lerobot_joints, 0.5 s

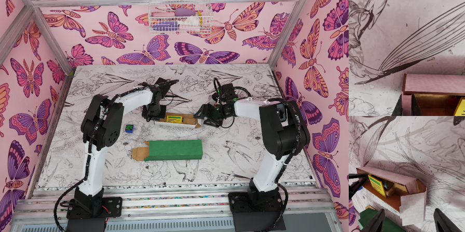R joints 13 103 57 -17 -32 33, 358 -130 50, 23 60 -76, -14 -75 -64, 61. L joints -32 127 95 -51 -6 -23, 389 81 19, 16 1 -99, -15 -99 -3, 8. Camera -156 9 877, 54 -2 -84, -4 -100 0
{"right_j1.pos": 13.0, "right_j2.pos": 103.2, "right_j3.pos": 56.7, "right_j4.pos": -17.3, "right_j5.pos": -32.3, "right_j6.pos": 33.2, "right_grip.pos": 67, "left_j1.pos": -31.9, "left_j2.pos": 126.8, "left_j3.pos": 94.7, "left_j4.pos": -50.6, "left_j5.pos": -5.6, "left_j6.pos": -22.9, "left_grip.pos": 9}

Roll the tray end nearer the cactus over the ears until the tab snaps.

{"right_j1.pos": 16.3, "right_j2.pos": 105.7, "right_j3.pos": 57.9, "right_j4.pos": -14.3, "right_j5.pos": -30.8, "right_j6.pos": 35.3, "right_grip.pos": 67, "left_j1.pos": -31.9, "left_j2.pos": 126.8, "left_j3.pos": 94.7, "left_j4.pos": -50.5, "left_j5.pos": -5.6, "left_j6.pos": -22.9, "left_grip.pos": 3}
